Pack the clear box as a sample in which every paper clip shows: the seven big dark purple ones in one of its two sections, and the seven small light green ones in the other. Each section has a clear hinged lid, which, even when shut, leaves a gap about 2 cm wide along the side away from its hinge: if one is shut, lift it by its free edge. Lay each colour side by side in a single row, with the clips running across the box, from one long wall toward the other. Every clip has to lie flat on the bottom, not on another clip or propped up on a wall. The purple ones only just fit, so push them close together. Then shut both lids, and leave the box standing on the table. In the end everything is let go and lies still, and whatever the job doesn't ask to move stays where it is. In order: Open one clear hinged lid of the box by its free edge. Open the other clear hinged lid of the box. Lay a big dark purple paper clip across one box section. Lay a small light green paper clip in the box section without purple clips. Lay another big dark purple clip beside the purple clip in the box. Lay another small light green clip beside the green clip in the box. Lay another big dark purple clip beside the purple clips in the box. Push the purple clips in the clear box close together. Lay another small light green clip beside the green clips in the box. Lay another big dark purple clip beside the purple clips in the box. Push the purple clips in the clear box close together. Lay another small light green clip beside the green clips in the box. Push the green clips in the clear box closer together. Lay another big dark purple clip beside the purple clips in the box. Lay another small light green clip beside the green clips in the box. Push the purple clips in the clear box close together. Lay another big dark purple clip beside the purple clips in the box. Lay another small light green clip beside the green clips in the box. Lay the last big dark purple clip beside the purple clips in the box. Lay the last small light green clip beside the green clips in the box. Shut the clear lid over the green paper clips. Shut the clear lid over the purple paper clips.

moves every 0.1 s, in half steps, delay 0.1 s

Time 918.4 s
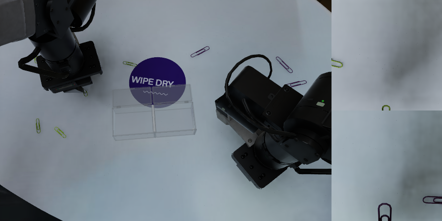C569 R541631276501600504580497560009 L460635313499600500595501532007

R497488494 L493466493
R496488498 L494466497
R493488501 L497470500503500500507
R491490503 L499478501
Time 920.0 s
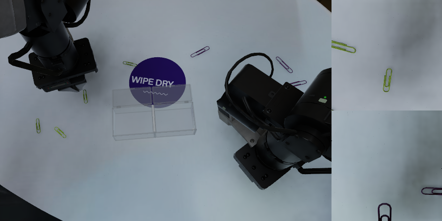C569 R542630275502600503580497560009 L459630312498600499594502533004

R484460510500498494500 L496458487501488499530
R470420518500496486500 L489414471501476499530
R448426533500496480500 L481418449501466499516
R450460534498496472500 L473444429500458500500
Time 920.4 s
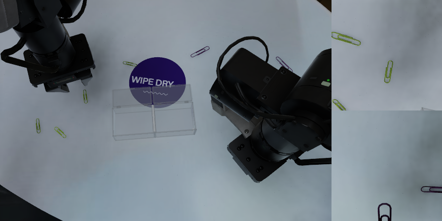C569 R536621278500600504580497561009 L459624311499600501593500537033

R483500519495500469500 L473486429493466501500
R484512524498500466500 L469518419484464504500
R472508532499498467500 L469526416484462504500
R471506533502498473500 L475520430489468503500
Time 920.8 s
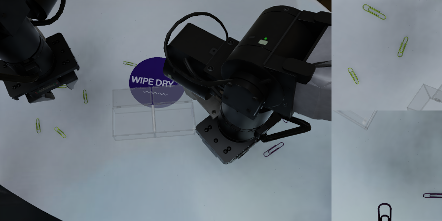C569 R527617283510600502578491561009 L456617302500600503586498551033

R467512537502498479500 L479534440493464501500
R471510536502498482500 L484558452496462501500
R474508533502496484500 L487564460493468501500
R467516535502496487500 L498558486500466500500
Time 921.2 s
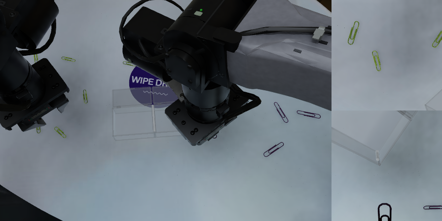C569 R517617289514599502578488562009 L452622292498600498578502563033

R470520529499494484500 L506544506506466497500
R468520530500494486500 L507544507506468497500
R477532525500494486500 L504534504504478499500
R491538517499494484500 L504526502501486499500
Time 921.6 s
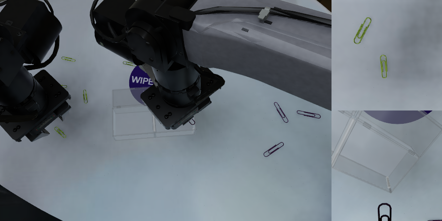C569 R509618295514599502578488562009 L451627292499600499568502573033

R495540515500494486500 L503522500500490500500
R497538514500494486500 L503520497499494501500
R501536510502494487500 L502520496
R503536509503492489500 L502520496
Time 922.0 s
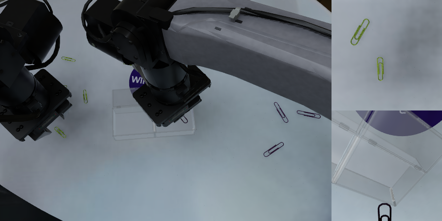C569 R507621296516599501577487562009 L452627293499600500566500575033

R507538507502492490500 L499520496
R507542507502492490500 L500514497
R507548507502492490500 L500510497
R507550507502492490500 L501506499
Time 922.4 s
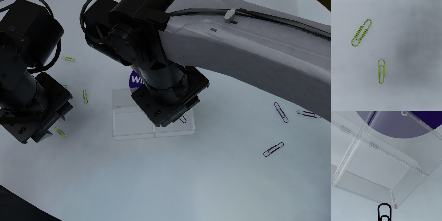C569 R507621296516599501577487563009 L452629292499600500564501577033

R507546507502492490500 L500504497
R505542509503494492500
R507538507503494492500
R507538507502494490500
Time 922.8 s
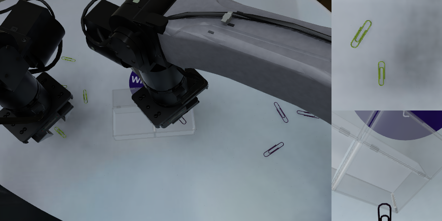C569 R507623296516599501577487563009 L452629292499600500564501577033

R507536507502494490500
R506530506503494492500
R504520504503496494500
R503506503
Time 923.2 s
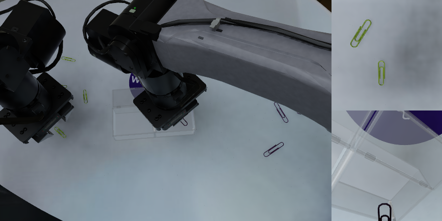C569 R508627297520598502575484564009 L452629292499600499564501577033

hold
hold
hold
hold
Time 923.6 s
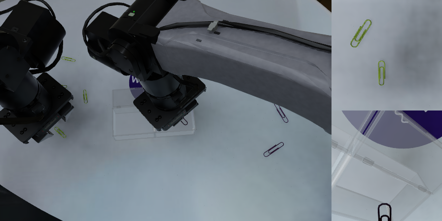C569 R508628297520598503574483565009 L452629292498600499564501577033

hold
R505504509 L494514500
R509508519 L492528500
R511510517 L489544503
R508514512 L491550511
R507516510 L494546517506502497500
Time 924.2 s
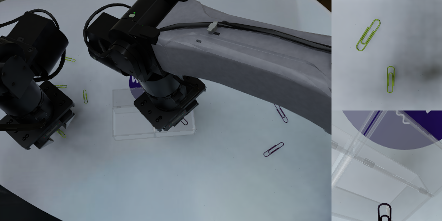C569 R508628297520598503573483566009 L451635290497600496564505576033

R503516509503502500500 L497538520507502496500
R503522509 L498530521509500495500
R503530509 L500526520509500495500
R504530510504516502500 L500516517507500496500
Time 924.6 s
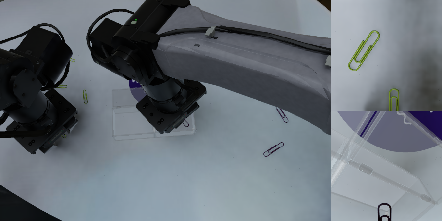C569 R509631297521598504573482566009 L450641290497600496565505576033

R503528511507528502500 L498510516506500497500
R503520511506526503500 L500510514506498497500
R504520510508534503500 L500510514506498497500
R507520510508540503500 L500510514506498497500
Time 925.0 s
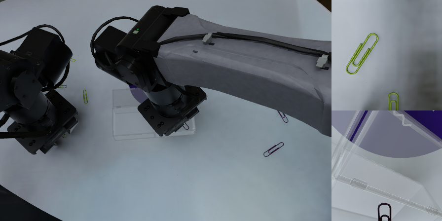C569 R509635297521598504577481561009 L450642290497600497565504575033

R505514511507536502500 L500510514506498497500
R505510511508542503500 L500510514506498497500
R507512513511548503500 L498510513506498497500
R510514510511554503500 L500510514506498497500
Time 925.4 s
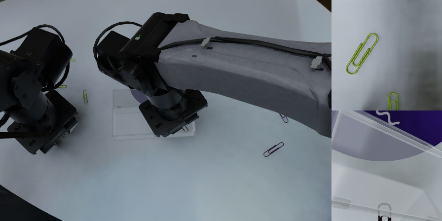C569 R509637297521598504585480549009 L450642290497600497565504575033

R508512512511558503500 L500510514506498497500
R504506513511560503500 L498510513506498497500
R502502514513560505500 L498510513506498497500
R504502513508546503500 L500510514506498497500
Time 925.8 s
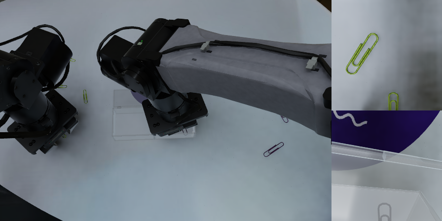C569 R510639297522598504594478527009 L450642290497600497565504575033

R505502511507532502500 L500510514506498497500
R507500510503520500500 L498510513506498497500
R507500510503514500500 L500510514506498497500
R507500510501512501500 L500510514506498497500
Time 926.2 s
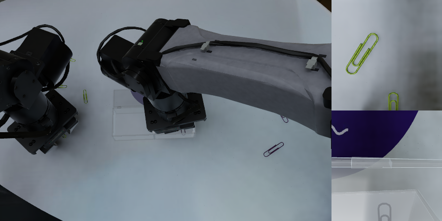C569 R509639297522598504596478515009 L450642290497600497565504575033

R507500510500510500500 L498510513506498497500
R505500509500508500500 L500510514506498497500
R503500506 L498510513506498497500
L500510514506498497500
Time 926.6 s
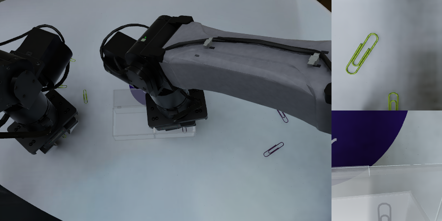C569 R510639298522598504597478511009 L450642290497600497565504575033

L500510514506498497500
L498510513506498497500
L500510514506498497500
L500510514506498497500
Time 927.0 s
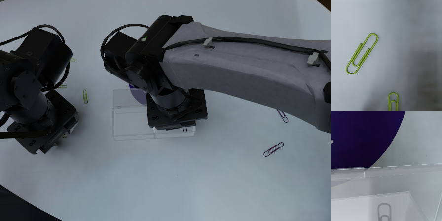C569 R510640298522597504597478510009 L450642290497600497565504575033

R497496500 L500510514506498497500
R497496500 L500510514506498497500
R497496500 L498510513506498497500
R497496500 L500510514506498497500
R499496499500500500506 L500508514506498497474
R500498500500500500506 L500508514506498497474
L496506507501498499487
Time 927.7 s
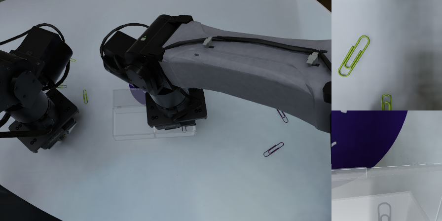C569 R510640298522598504597478510012 L451642292499600499566502576013

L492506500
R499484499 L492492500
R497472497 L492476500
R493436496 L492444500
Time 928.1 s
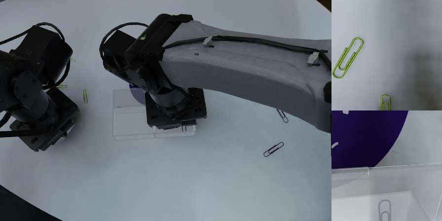C569 R509639299521598504597479510014 L451642292499600500566501576007

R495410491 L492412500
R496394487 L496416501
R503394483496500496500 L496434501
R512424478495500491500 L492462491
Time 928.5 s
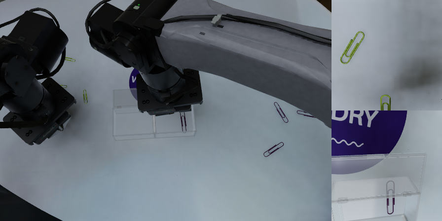C569 R506626302518598506598481509014 L451635293499600500565501576007

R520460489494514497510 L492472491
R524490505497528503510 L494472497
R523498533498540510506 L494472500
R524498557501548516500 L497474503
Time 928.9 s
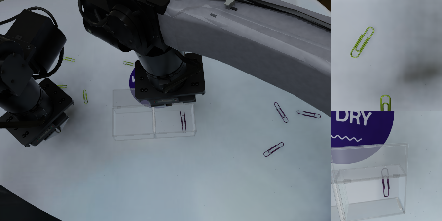C569 R507619303519598505598481502023 L450634292498600497565503576007

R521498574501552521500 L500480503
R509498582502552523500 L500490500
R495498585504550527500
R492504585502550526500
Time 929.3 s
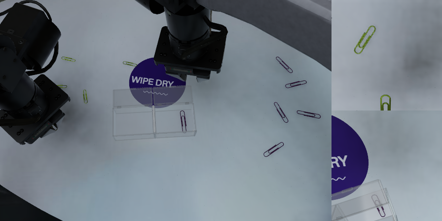C569 R513618315514599501596487476024 L450631292499600499565502576007

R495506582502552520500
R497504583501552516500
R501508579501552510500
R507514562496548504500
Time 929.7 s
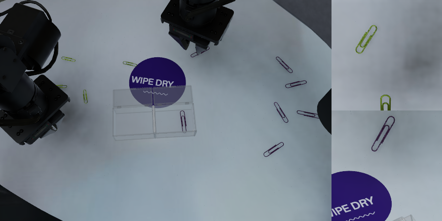C569 R514619331505600503587497451024 L450631292499600498565502576007

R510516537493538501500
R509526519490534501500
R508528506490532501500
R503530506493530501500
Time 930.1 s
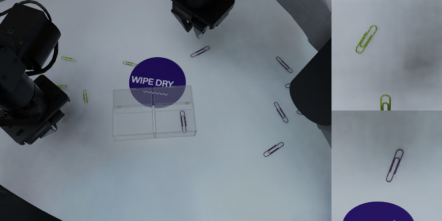C569 R515622340505600502575498434024 L450631292499600498565502576007

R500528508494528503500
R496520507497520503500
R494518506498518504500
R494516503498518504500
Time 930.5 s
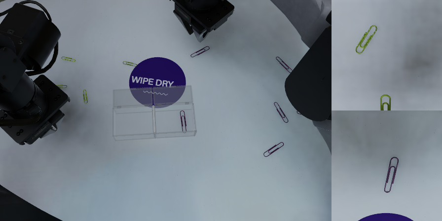C569 R517625341506600499567495426024 L450631292499600498565502576007

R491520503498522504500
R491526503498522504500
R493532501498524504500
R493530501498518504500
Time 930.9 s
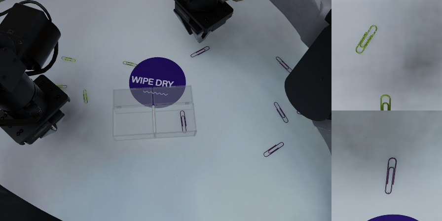C569 R517627341506600498560495420024 L450631292499600498565502576007

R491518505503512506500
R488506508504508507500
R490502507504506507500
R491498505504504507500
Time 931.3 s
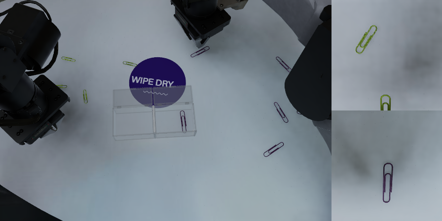C569 R517630340507600497555494417024 L450631292499600498565502576007

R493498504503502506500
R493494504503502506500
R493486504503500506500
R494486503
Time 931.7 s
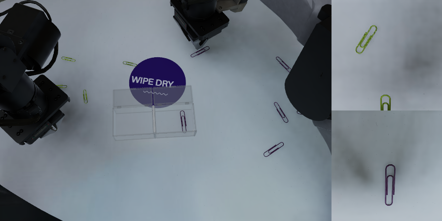C569 R516632341506600497554494416024 L450631292499600498565502576007

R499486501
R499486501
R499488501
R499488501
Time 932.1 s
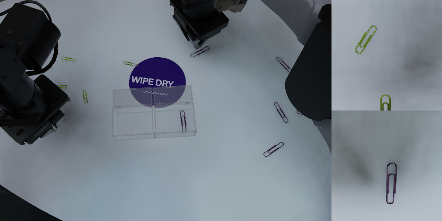C569 R516631341505600496554494416024 L450631292499600499565502576007

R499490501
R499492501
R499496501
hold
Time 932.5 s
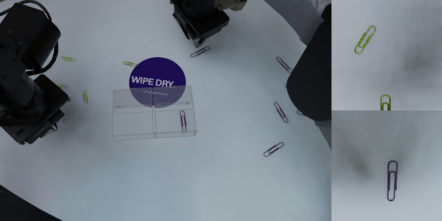C569 R516630341504600497554495416024 L450631292499600499565502576007

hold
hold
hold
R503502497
